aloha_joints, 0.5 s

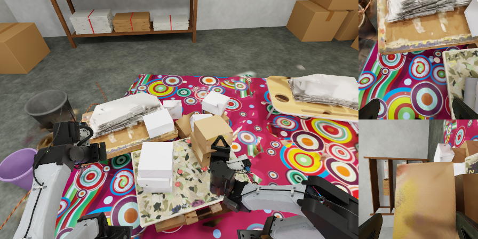R joints 57 78 25 46 65 93, 295 -138 419, 99 -15 -5, -6 -5 -100, 91. L joints 13 55 57 -58 0 0, 243 364 424, 55 13 -82, 22 -98 0, 92. Camera -128 1 1026, 68 3 -73, 3 -100 -2
[0.220, 0.965, 1.001, -1.007, -0.001, -0.004, 1.00, 0.990, 1.368, 0.438, 0.811, 1.138, 1.622, 0.99]

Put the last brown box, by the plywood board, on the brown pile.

[0.220, 0.965, 1.001, -1.007, -0.001, -0.004, 1.00, 0.959, 1.407, 0.487, 0.841, 1.113, 1.600, 1.00]
